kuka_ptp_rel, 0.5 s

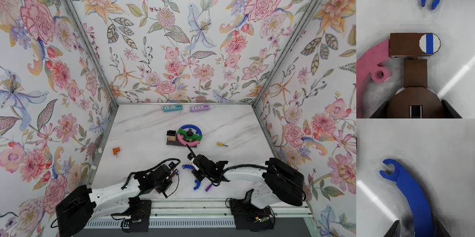R joints 58 86 36 -10 7 13, 189 -38 19, 36 36 -86, 69 -73 -1, 37. L joints -56 58 18 -21 -5 -10, 138 128 17, 36 -35 -87, -70 -71 0, 54. Camera -128 70 892, 63 -1 -77, -1 -100 0

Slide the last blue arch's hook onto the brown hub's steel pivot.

R: PTP_REL {A1 1.19, A2 -0.07, A3 0.09, A4 -0.81, A5 1.97, A6 3.46}
R: GRIP(38.0)
L: GRIP(12.5)
